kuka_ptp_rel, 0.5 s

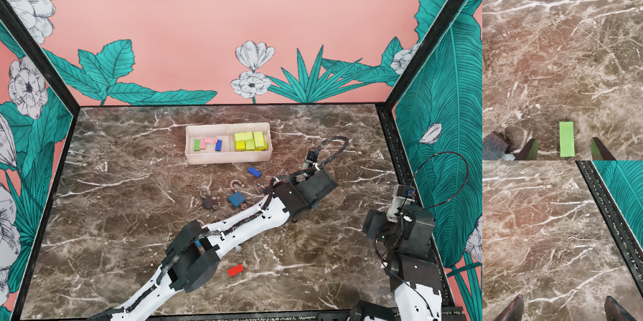R joints -16 46 31 -27 1 0, 257 -384 138, 71 -23 -67, -30 -95 0, 68. L joints -63 144 130 -40 -23 -32, 375 -195 83, 61 -25 -75, -35 -94 3, 44. Camera -10 3 920, 49 -2 -87, -3 -100 0

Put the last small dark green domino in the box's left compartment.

R: GRIP(68.3)
L: PTP_REL {A1 -0.28, A2 4.33, A3 3.21, A4 0.81, A5 -0.20, A6 -0.10}
L: GRIP(45.4)
